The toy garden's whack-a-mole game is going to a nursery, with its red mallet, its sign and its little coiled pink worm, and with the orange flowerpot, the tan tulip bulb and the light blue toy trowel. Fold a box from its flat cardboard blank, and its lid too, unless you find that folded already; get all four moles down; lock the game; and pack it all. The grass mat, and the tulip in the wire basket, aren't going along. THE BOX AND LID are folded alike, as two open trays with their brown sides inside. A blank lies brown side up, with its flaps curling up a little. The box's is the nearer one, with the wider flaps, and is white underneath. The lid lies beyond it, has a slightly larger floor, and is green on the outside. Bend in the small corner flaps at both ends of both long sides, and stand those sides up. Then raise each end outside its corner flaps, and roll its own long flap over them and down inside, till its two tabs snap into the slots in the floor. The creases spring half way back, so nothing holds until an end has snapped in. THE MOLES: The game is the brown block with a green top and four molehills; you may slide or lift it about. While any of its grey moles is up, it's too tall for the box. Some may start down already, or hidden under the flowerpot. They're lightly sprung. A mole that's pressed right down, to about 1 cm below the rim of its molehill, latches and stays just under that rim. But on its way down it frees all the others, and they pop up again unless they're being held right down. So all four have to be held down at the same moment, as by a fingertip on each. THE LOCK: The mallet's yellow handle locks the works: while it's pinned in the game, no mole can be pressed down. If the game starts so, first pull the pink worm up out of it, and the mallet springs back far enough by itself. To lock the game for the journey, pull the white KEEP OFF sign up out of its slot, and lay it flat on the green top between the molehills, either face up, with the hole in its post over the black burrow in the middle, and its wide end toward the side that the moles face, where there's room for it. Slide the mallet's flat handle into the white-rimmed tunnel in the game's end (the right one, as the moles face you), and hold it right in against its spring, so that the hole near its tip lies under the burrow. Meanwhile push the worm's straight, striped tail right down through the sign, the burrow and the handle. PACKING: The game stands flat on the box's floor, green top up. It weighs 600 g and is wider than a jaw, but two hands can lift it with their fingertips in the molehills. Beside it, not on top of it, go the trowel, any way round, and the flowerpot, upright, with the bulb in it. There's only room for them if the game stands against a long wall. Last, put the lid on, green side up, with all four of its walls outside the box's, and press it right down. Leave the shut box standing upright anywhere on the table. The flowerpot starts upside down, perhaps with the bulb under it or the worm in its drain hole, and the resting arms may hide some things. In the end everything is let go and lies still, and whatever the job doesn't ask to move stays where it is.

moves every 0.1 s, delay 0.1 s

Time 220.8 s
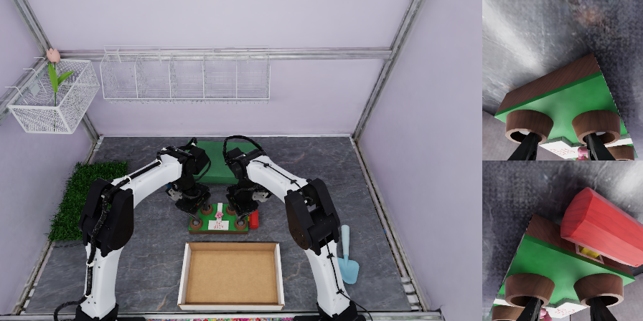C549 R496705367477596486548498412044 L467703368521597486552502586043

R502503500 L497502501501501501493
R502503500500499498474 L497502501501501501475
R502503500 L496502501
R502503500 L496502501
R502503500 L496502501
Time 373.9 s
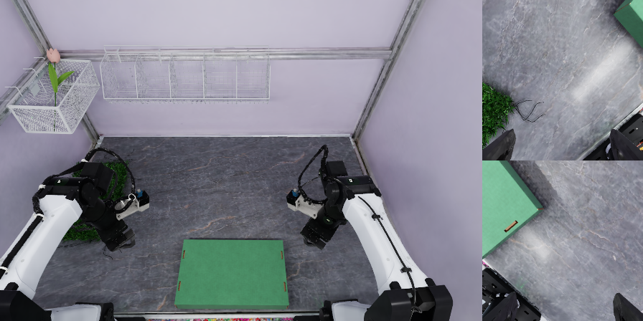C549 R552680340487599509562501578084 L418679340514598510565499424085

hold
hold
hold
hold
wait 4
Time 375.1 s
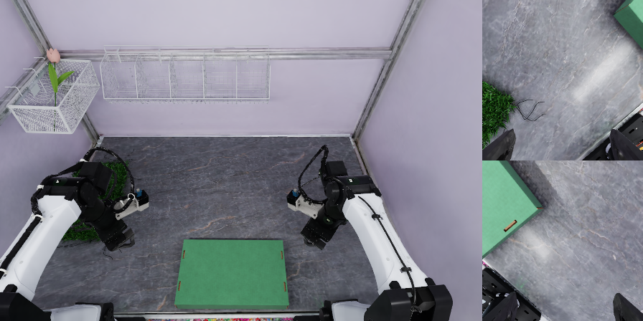C549 R552680340487599509562501578084 L418678339514598511565499424085

hold
hold
hold
hold
hold
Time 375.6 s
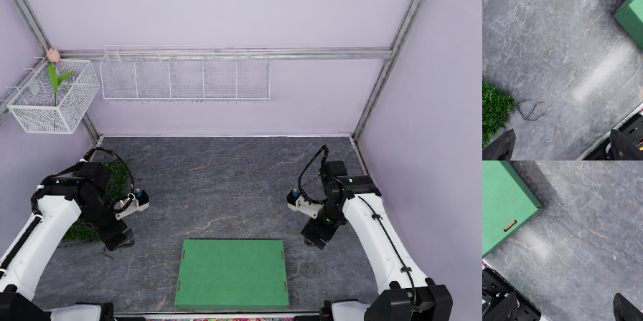C549 R552680340487599509562501578084 L418678339514598511565499424085

done
